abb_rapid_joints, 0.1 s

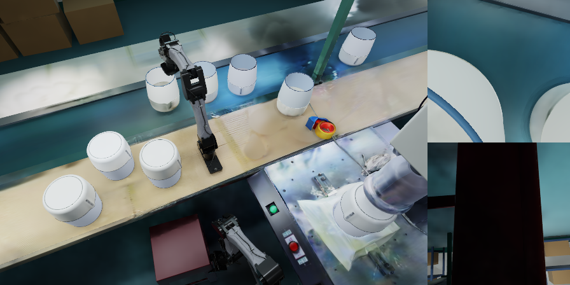R joints 103 204 84 47 -48 117, -176 -108 297, -76 3 -65, -10 -99 8, 48. L joints 94 112 113 -66 2 -10, -31 778 910, -1 42 -91, 97 22 9, 7. Camera -232 -342 1816, 21 54 -82, 93 -38 -1
T_ROB_R: MoveAbsJ [102.9,204.3,84.0,46.7,-48.0,116.7], vmax, fine, tool0;
T_ROB_R: g_MoveTo 48.0;
T_ROB_L: MoveAbsJ [94.3,112.4,113.2,-65.6,1.7,-10.4], vmax, fine, tool0;
T_ROB_L: g_MoveTo 7.2;

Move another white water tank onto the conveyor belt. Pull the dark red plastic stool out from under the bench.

T_ROB_R: g_MoveTo 3.6;
T_ROB_L: MoveAbsJ [94.6,114.7,108.9,-60.2,1.9,-10.6], vmax, fine, tool0;
T_ROB_L: g_MoveTo 0.0;
